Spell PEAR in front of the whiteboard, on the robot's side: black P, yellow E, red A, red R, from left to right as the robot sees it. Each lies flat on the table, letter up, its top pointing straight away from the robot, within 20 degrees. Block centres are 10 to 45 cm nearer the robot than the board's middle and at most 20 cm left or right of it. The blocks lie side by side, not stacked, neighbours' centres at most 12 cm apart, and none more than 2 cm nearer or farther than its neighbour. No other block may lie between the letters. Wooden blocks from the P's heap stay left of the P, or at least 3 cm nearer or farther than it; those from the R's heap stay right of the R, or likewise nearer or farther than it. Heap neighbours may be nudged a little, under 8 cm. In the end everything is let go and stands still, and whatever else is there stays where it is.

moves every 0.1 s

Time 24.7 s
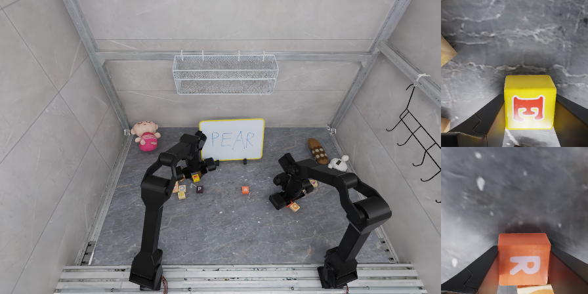C550 R571714359501600496588501547025 L470714387500600497594501535025

R500500500500500500476 L500500500500500500476
R500500500500500500476 L500500500500500500476
R500494500 L500494500
R500489500 L500489500
R499486501500499500490 L501486500500499500490
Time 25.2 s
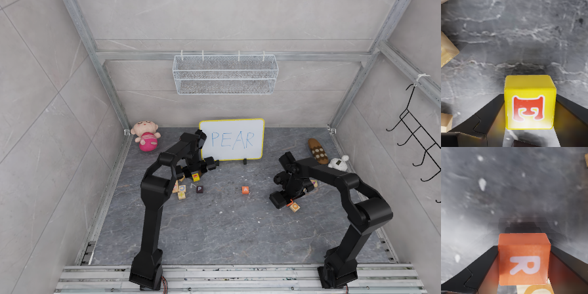C550 R571711359501600496588501547025 L470712387500600496594501535025

R498486501500498500490 L503486500500497500490
R497488502500495500490 L506487499500494500490
R495489504500492500490 L508489498501491500490
R493492505500489500490 L511493497501488500490
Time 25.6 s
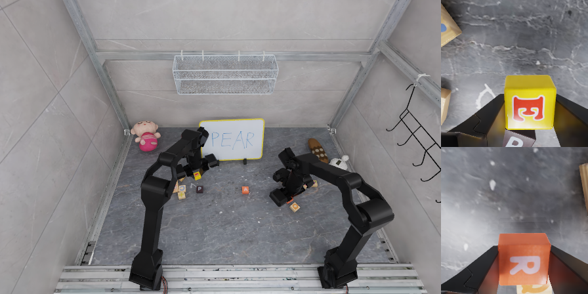C550 R570707360502600496585501553025 L472707386500600496591502542025

R492495505500488500490 L512496496500487500490
R492498505500488500490 L513498495500486500490
R492499506500487500490 L513499495500486500490
R492500506500487500490 L512500495500486500490
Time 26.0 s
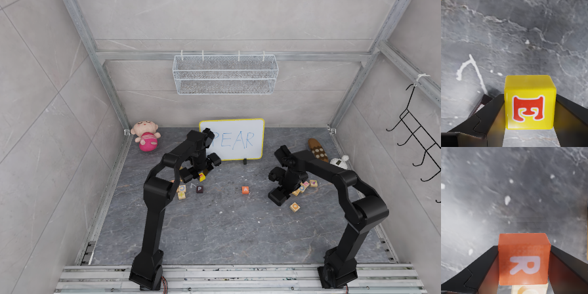C550 R566706363502600496573501568025 L477707384499600496580503560025

R492500506500488500490 L512499496500486500490
R492500505500488500490 L512499496500486500490
R492500505500487500490 L513499496500486500490
R491500506500487500490 L513500496501486500490
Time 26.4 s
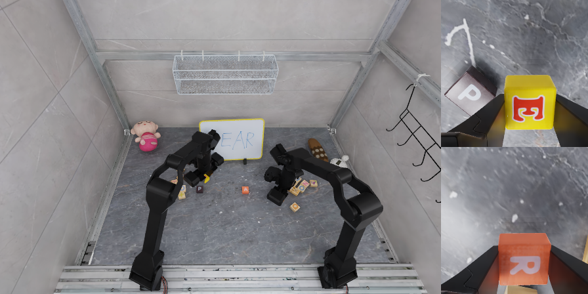C550 R563706365502600496560502580025 L482707382499600496567504574025

R492500506500487500490 L513499496501486500490
R492500506500488500490 L512500495500486500490
R492500505500488500490 L513499496500485500490
R491500505500487500490 L513499496500485500490
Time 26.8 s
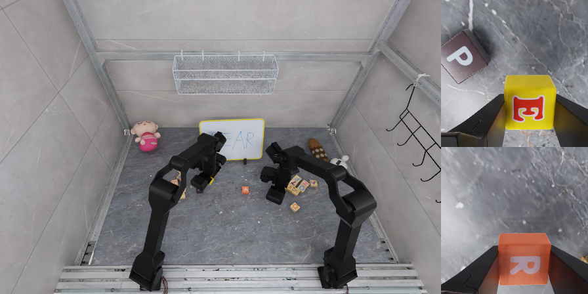C550 R560706367502600496546502589025 L487707380499600496551504586025

R492500505500487500490 L513499496500486500490
R492499506500487500490 L513500496500486500490
R491500506500487500490 L513499496501486500490
R491500506500488500490 L512499496501486500490
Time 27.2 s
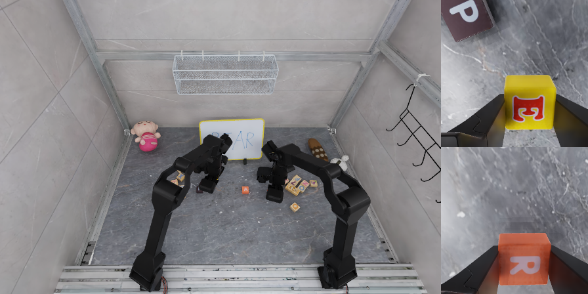C550 R557707370502600497529503596025 L492707378499600496533504594025

R492500505500488500490 L512499495500487500490
R495499504500492500490 L508499497500492500490
R496501503500493500490 L507501498500492500490
R495502503500493500490 L507502499500491500490
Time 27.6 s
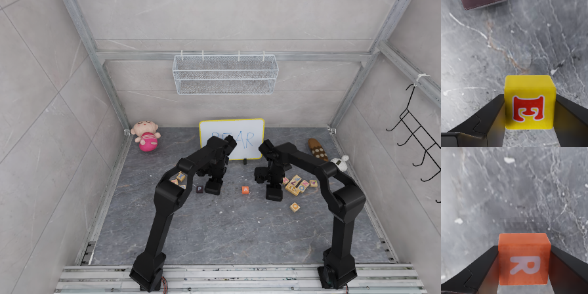C550 R554707371502600496517503598025 L496707376499600496520504598025

R495502503500493500490 L508502498500491500490
R496503503500493500490 L507502498501493500490
R496504502500494500490 L506503499501494500490
R496504502500495500490 L505504498500494500490
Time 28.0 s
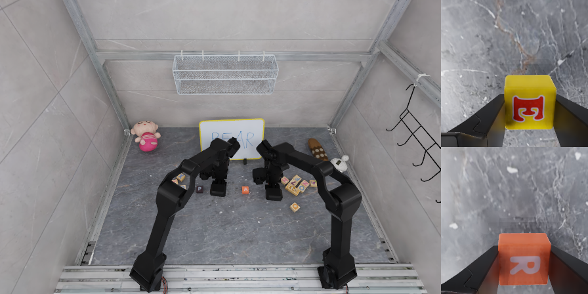C550 R553708372502600496508503600025 L498708375499600497510504599025

R497503503500496500490 L504503499500495500490
R498503502500496500490 L503504499500496500490
R498504502500496500490 L503504499500496500490
R498504501500497500490 L503504499500497500490
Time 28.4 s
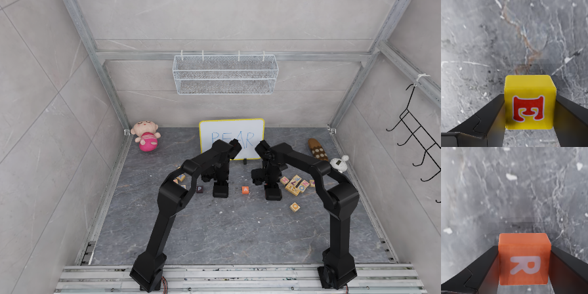C550 R552710373502600496503504600025 L500710375499600496504504600025

R498504501500498500490 L503503499500497500490
R498503501500497500490 L503503500500497500490
R498503502 L502503500501497500490
R499503501 L502503500
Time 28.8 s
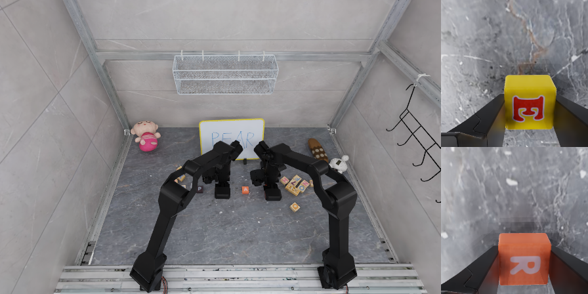C550 R551711373502600496500504600025 L501711374499600497501504600025

R499504501500499500490 L502503500500499500490
R500505500 L501504500500499500490
R500505500500498500490 L501504501500498500490
R499504500 L501505500
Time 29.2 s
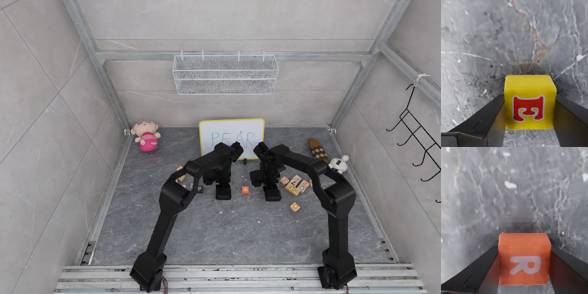C550 R551713374502600496498504600025 L501713374498600496499504600025

R499504500 L501504500
R500502500 L501502500
hold
hold
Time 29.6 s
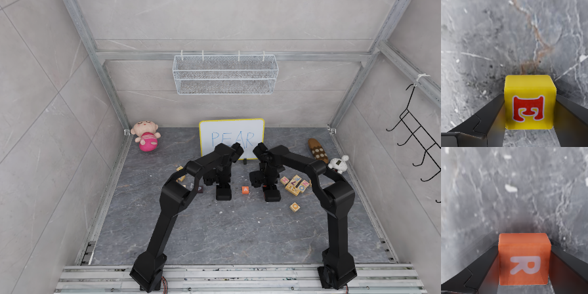C550 R551714373502600496497504600025 L501713374498600496499504600025

hold
hold
R500501500500499500530 L500500500500499500530
R500500500500499500530 L500500500500499499530
R500500500500500500528 L500500500500500500528
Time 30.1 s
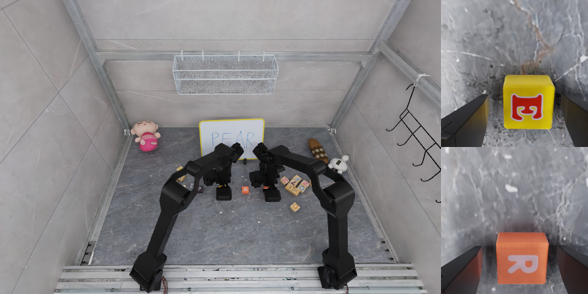C550 R551714373502600496497504600052 L501714374498600496498504600052

R500500500500500500507 L499500500501500500507
hold
hold
hold
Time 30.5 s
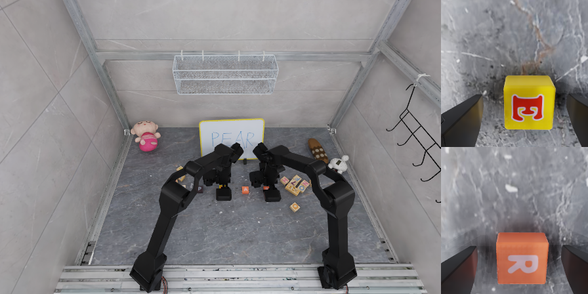C550 R551714373502600496497504600054 L501714374499600497498503600054

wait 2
R500495500 L500495500
R500489500 L500490500
R500486500 L500486500
R500486500 L500486500
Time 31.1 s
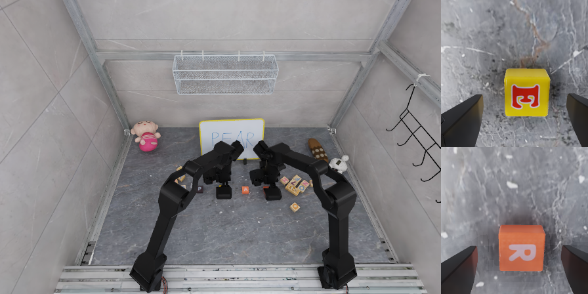C550 R551710373502600496497504600054 L501710374499600497498503600054

R500486500 L501486500
R500486501 L501486500
R500486501 L500486501
R500486500 L500486501
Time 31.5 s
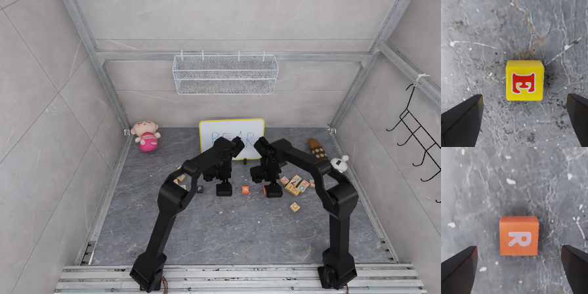C550 R551705374502600496497504600054 L502704374499600497498503600054

R500485500 L500486500
R500486500 L500486500
R500486500 L500486500
R500486500 L500486500
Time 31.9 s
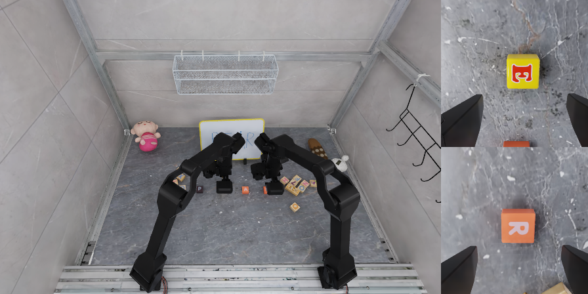C550 R551699374502600496497504600054 L502699374499600497498503600054

R500491501 L500492500
R500496501 L500497501
hold
hold
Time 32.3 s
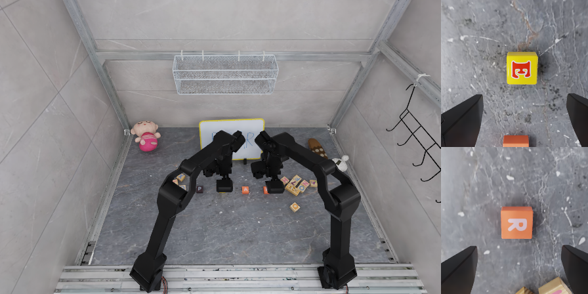C550 R551698374502600496497504600054 L502697374499600497498503600054

hold
hold
hold
hold
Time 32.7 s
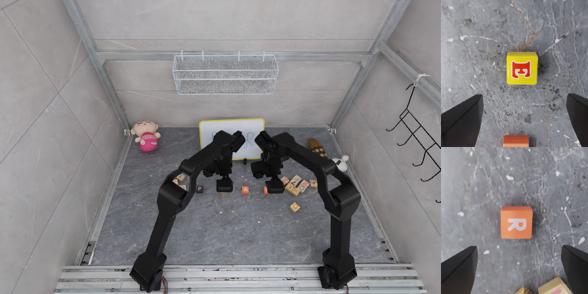C550 R551697374502600497497504600054 L502697374499600497498503600054

hold
hold
hold
hold
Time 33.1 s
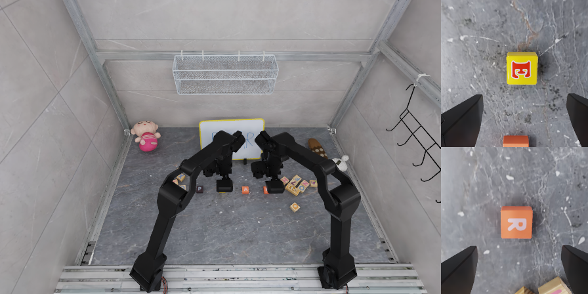C550 R551697374502600496497504600054 L502697374499600497498503600054

hold
hold
hold
hold
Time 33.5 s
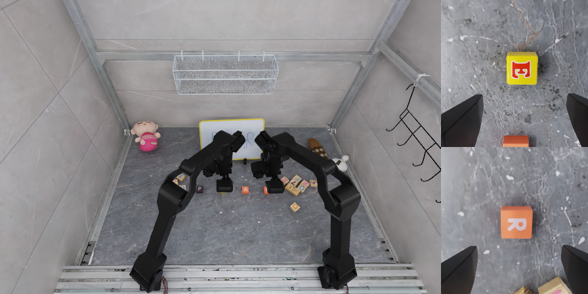C550 R551697374502600496497504600054 L502697374499600497498503600054

done
